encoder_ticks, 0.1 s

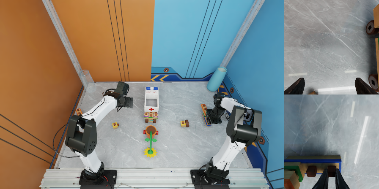R joints -16 109 73 -54 0 71, 324 -400 31, 0 0 -100, -100 -4 0, 13. L joints -20 99 78 -39 -7 -14, 413 184 136, 51 -4 -86, -7 -100 1, 84. Camera -135 58 871, 65 1 -76, 0 -100 -1
1862,3287,2874,1434,2044,2859,13,1825,3173,2932,1603,1963,1894,84

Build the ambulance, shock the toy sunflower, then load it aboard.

1862,3262,2922,1359,2044,2863,0,1825,3173,2932,1603,1963,1894,84
